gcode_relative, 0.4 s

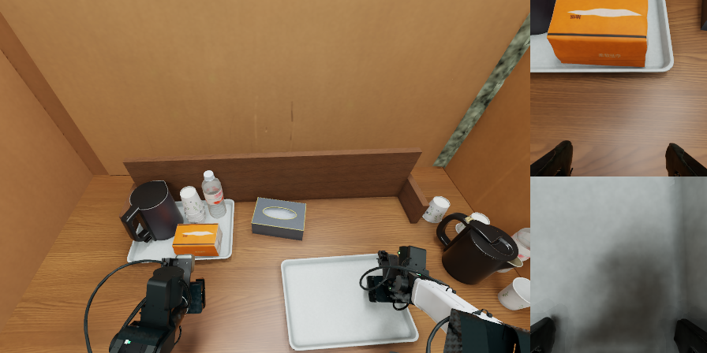R 234 -312 18, 35 -1 -94, -4 -100 0, 69. L 216 233 153, 71 1 -70, 1 -100 0, 54. Camera -43 31 820, 69 0 -73, -2 -100 -2

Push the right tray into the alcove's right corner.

T1 G91 G1 X3.5 Y-48.7 Z-1.0 A0.8 B0.3 C-0.1 S69.9
T2 G91 G1 X0.0 Y0.0 Z0.0 A0.0 B0.0 C0.0 S54.4
